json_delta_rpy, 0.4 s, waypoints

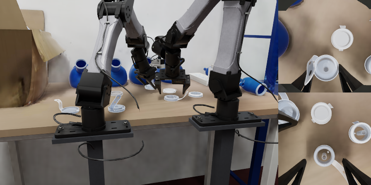R 280 -117 39, 40 -14 -91, -30 -95 1, 92. L 424 -60 33, 16 -39 -91, -91 -41 1, 62. Camera -577 173 276, 95 -17 -26, -17 -98 0

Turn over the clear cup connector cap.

{"right": {"position": {"x": 1.6, "y": 0.7, "z": 1.5}, "rotation": {"roll": 0.1, "pitch": -0.3, "yaw": 0.0}}, "left": {"position": {"x": -114.1, "y": 117.3, "z": 49.2}, "rotation": {"roll": 0.4, "pitch": 0.2, "yaw": 24.9}, "grip": 0.54}}
